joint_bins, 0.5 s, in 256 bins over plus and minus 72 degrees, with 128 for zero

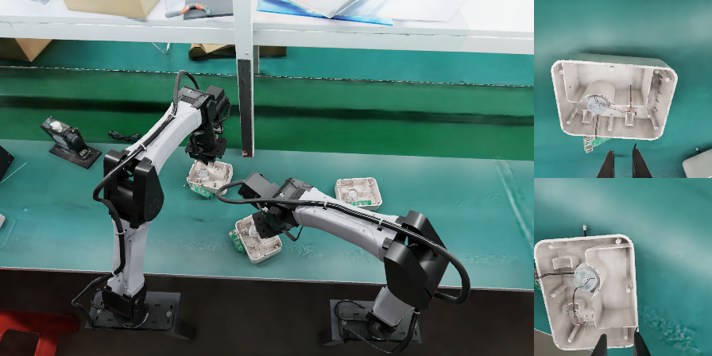R joints 55 99 74 -55 6 30, 216 -29 101, 19 10 -98, 42 -91 -1, 17. L joints -21 128 120 -83 0 -12, 402 158 115, 0 1 -100, -14 -99 -1, 12. Camera -100 -19 884, 51 1 -86, 4 -100 1

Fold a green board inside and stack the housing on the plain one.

128 127 127 129 128 127 50 128 128 128 128 128 128 30
